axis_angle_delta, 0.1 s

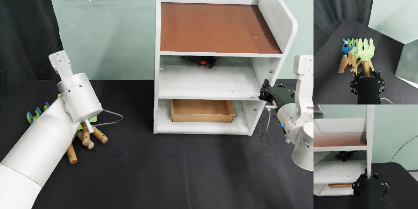R 553 -149 216, 98 -5 -21, -5 -100 0, 11. L 516 368 124, 53 20 -83, 47 -88 9, 21. Camera 0 197 719, 69 -5 -72, -4 -100 3

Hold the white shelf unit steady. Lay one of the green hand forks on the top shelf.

right rotation: 0.83 -0.41 0.37 0.1; gripper: 0.0
left position: 0.0 -0.1 0.2; rotation: 0.40 -0.92 0.01 0.1; gripper: 0.0
